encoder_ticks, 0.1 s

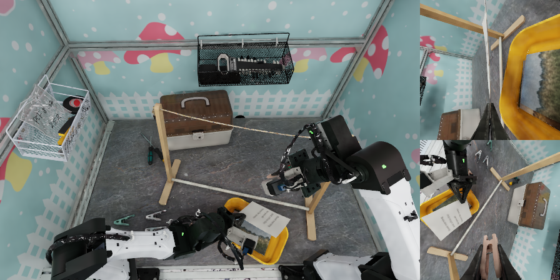R joints 27 74 109 -93 -20 -86, 185 -147 378, 28 53 -80, 79 34 50, 20. L joints -73 81 35 23 -14 63, 159 -74 161, 49 -78 -39, -50 12 -86, 2. Camera -112 34 930, 61 -1 -79, -1 -100 0
2359,2887,3286,989,1825,1064,20,1219,2974,2445,2306,1889,2766,2

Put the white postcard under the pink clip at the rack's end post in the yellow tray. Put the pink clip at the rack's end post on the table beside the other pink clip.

2525,3009,3226,1044,1859,1055,8,1196,2996,2438,2212,1819,2832,0
